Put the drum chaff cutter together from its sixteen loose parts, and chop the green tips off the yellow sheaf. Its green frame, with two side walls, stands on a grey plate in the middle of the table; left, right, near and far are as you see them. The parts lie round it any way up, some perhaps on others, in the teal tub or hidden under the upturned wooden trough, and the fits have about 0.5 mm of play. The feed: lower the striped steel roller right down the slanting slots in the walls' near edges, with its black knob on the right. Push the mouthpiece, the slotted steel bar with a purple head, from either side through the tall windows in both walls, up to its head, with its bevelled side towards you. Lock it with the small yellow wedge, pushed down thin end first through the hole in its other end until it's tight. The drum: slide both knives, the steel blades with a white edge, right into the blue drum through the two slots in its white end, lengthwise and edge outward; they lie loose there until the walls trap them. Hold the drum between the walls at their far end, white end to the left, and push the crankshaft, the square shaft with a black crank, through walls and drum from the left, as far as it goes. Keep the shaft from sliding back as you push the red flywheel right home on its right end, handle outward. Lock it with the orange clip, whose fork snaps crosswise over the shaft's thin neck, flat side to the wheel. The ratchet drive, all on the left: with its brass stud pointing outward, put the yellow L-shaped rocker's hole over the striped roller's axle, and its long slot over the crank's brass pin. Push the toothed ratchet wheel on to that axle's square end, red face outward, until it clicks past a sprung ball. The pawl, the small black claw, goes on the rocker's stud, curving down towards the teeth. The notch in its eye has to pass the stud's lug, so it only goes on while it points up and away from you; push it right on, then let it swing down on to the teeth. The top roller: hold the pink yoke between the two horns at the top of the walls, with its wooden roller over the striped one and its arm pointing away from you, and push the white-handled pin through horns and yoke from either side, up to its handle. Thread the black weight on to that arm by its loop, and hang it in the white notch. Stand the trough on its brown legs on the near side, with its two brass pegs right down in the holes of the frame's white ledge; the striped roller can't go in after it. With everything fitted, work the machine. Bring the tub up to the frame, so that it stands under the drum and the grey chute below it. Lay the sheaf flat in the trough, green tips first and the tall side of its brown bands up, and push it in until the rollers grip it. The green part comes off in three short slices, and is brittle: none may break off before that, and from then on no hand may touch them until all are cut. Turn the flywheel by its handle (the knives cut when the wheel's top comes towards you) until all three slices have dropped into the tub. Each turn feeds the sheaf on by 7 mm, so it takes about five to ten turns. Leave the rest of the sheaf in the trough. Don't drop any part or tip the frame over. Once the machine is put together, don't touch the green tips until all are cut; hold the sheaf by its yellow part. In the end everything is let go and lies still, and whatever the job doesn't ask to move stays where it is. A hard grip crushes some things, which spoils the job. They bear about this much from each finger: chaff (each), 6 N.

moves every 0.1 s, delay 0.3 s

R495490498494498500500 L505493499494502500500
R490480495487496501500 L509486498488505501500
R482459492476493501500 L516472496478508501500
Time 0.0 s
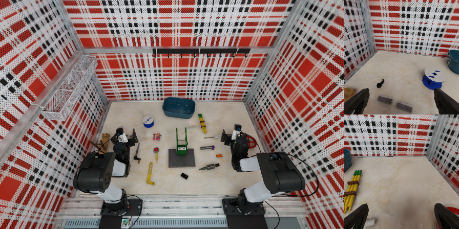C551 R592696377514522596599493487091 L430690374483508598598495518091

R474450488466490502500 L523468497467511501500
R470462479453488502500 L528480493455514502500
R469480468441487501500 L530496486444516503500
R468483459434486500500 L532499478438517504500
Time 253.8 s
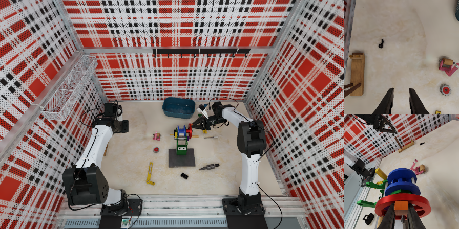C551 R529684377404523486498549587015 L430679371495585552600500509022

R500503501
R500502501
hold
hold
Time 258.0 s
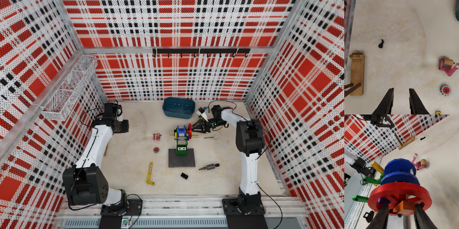C551 R530690376404522484498552585034 L430679371495585552600500509022

R558504435524482472507
R558502430529479470500
R559508434531478469505
R561518438530479468500
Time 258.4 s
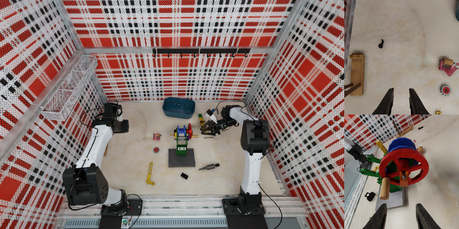C551 R547692367410540482500542591041 L430679371495585552600500509022

R561529444529479468500
R561535448529479469500
R544541461524482474500
R528545472520485480500
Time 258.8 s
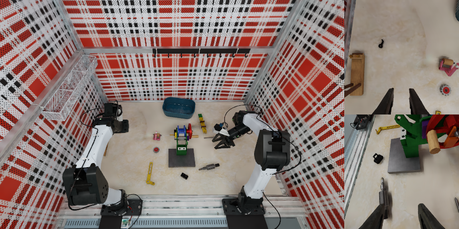C551 R565697343432571482490515598045 L430679371495585552600500509022

R511539488514490487500
R501531498510494492500
R499515506509496495500
R500505507507498497500
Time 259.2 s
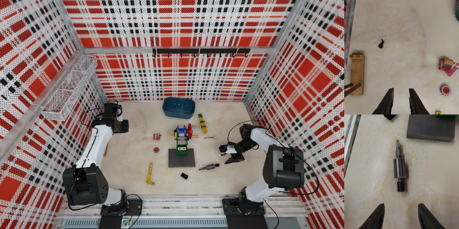C551 R572710332448584485479504598045 L430679371495585552600500509022

R503500504504500498500
R502498501
R502497498
R502497497
